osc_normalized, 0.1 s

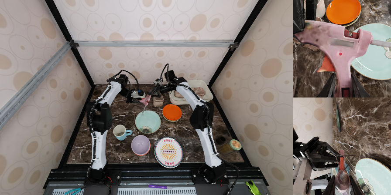R 479 26 178, -3 88 -48, 8 -47 -88, 22. L 447 106 142, -1 -70 -71, -97 19 -18, 26. Camera -57 66 794, 64 -2 -77, -1 -100 1

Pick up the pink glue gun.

[0.000, 0.000, 0.000, 0.000, 0.000, 0.000, 1.00, 0.000, 0.000, -0.002, 0.000, 0.000, 0.000, 0.01]
